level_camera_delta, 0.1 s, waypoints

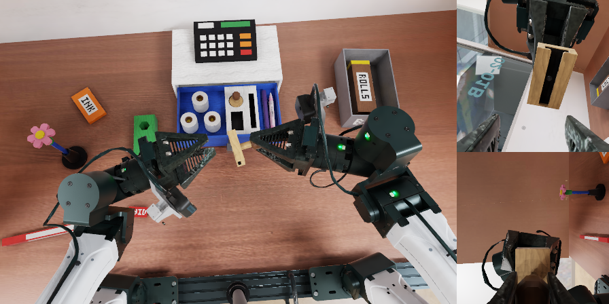R 49 463 180, -97 10 22, 10 99 -3, 20. L -40 464 166, 93 -15 34, 22 96 -15, 43. Camera 786, 0 95 32, 100 0 0

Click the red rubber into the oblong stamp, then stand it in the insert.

R506496495501499501480 L489533526441488482501
